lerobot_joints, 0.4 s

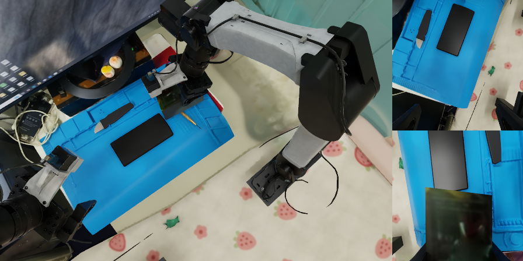R joints 6 101 77 -64 -23 -71, 321 -148 264, 0 40 -92, 98 -19 -8, 56. L joints -3 83 78 -77 24 69, 266 166 351, 11 -41 -91, -97 -26 0, 94. Camera 97 -11 868, 20 -17 -97, -65 -76 0
{"right_j1.pos": 6.3, "right_j2.pos": 100.7, "right_j3.pos": 77.2, "right_j4.pos": -63.6, "right_j5.pos": -23.1, "right_j6.pos": -71.4, "right_grip.pos": 59, "left_j1.pos": -3.3, "left_j2.pos": 82.9, "left_j3.pos": 78.0, "left_j4.pos": -76.6, "left_j5.pos": 23.9, "left_j6.pos": 69.3, "left_grip.pos": 99}

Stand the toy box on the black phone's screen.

{"right_j1.pos": 17.2, "right_j2.pos": 99.9, "right_j3.pos": 80.6, "right_j4.pos": -61.0, "right_j5.pos": -21.8, "right_j6.pos": -62.3, "right_grip.pos": 37, "left_j1.pos": -3.3, "left_j2.pos": 82.9, "left_j3.pos": 78.0, "left_j4.pos": -76.6, "left_j5.pos": 23.9, "left_j6.pos": 69.3, "left_grip.pos": 100}
